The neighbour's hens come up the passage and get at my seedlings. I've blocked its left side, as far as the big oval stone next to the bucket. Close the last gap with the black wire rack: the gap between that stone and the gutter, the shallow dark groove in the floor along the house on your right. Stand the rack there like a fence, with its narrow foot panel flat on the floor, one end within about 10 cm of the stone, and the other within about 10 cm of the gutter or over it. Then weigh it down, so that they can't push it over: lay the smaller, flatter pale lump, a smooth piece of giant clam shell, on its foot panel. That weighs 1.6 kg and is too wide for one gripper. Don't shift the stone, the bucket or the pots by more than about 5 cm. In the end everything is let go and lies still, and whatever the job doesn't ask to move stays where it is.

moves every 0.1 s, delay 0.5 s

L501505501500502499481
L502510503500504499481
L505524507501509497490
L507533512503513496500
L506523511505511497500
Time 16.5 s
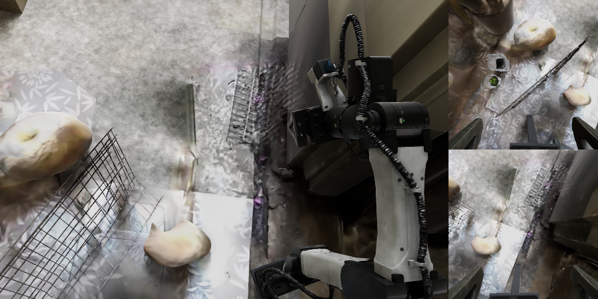C566 R571660335487589544595499530094 L407658279484589543594500534094

L506520515508513498500
L507520518509515498500
L509527517508516497500
L509530518508517496500
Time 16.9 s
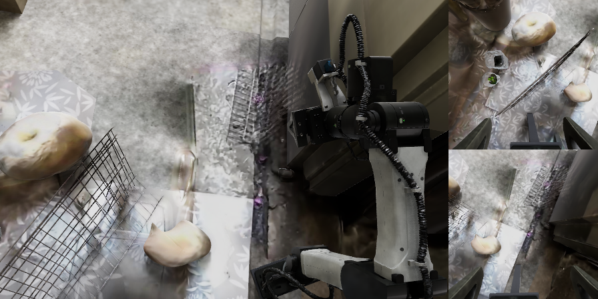C566 R571660335487589544595499530094 L407664279488591540595499531075

L508531520509518495500
L508530520509518495500
L509532521508519495500
L509535521508519494500
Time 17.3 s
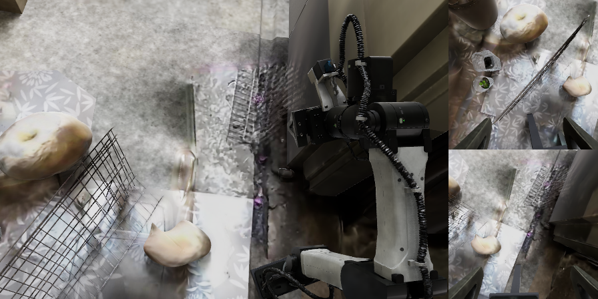C566 R571660335487589544595499530094 L409676282497591541598495520075

L509535520507518494500
L509536520507518494500
L510536520508519494500
L510534519508518494500
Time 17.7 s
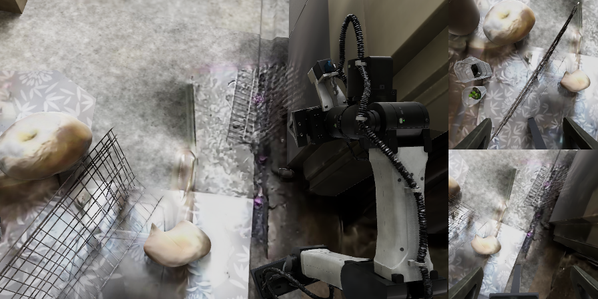C566 R571660335487589544595499530094 L411687285507590543599490504075

L511535518507518493500
L511534518507518493500
L512533516507517493500
L511523512506513494500
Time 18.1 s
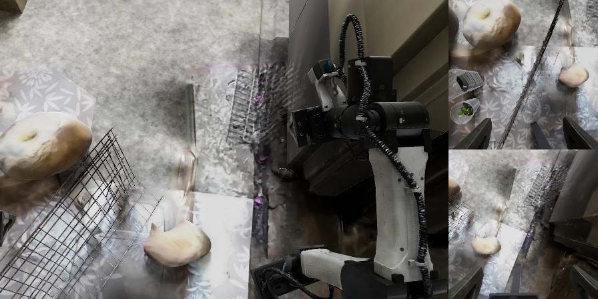C566 R571660335487589544595499530094 L413701289519589542598485488075

L511518510506512494500
L510515510506511494500
L511516508504510494500
L511515506503509494500
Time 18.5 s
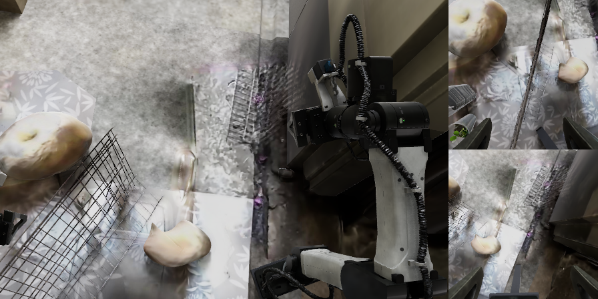C566 R571660335487589544595499530094 L415713293529587540594481473075

L511511505503508494500
L511509504503507494500
L512508504503506494500
L512507504503506494500
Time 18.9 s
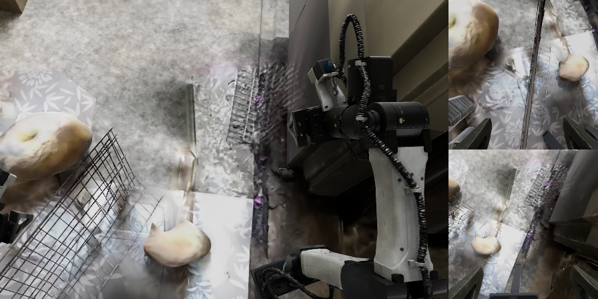C566 R571660335487589544595499530094 L415720296535585539591480463075

L512508504502506493500
L512508502501506493500
L512505502501504494500
L510500502502503495500
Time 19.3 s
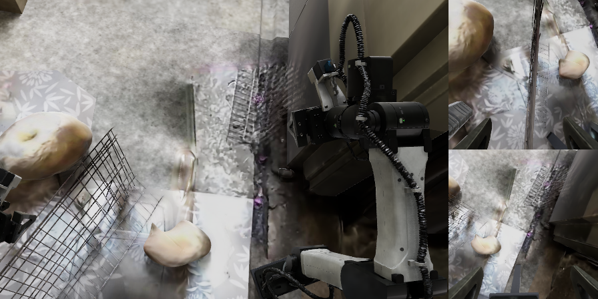C566 R571660335487589544595499530094 L416725297538584538588479458075

L510498503502503495500
L510498501501503494500
L510498501501502494500
L510498501501502494500
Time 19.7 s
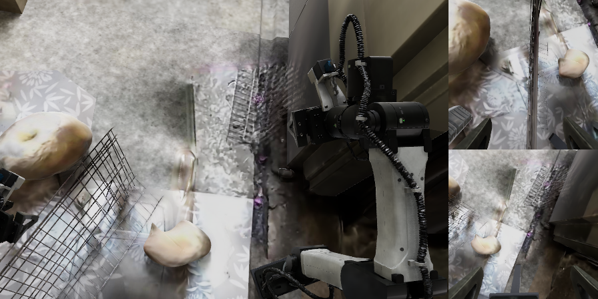C566 R571660335487589544595499530094 L416728298540584537587478455075

L508498501501502495500
L506499500500501496500
L504499500
L502499499
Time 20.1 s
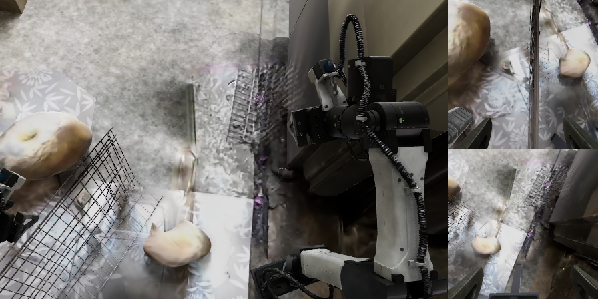C566 R571660335487589544595499530094 L416728298541583538586479454075

hold
hold
hold
L501502500
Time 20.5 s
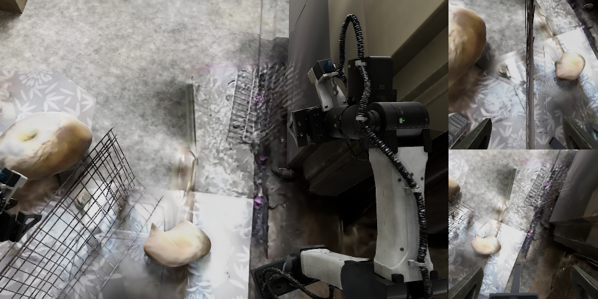C566 R571660335487589544595499530094 L418728299544581539585477452075

L502504501
L506510504
L509514507
L512521511
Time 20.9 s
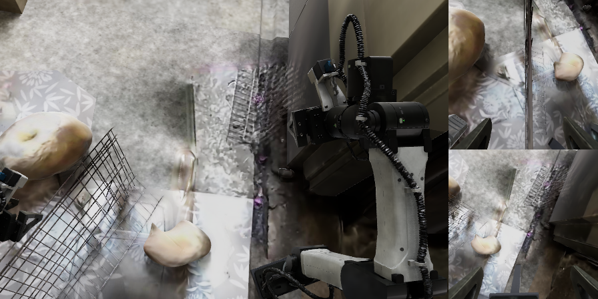C566 R571660335487589544595499530094 L419727299545581539584476452075

L512526513
L512528512501497502500
L509525511501497502500
L505520511502497503500
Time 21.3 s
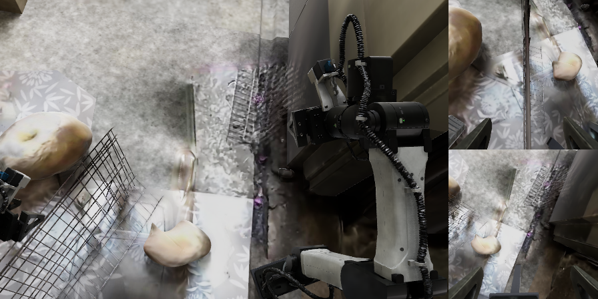C566 R571660335487589544595499530094 L420729299546581537583474451075

L500514509502496503500
L499513506501496503500
L500513504501497503500
L501514503500497503500
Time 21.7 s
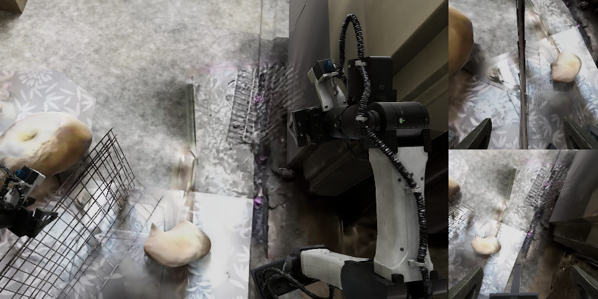C566 R571660335487589544595499530094 L426735302548580535582472450075

L501515502500497503500
L500513502500497503500
L499513502500497503500
L499513502500497503500
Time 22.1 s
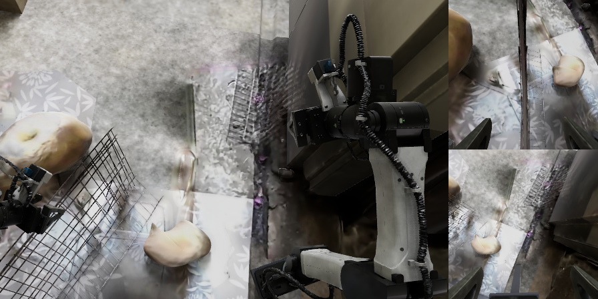C566 R571660335487589544595499530094 L428738305548580536582473450075

L498511501500497503500
L497510500500497503500
L496508499500497503500
L497508498500498503500
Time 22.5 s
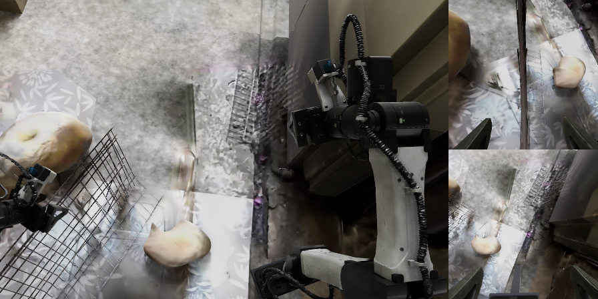C566 R571660335487589544595499530094 L429740306548580537582473450075

L497508498499498503500
L497508497499498503500
L497506498499498503500
L497504499
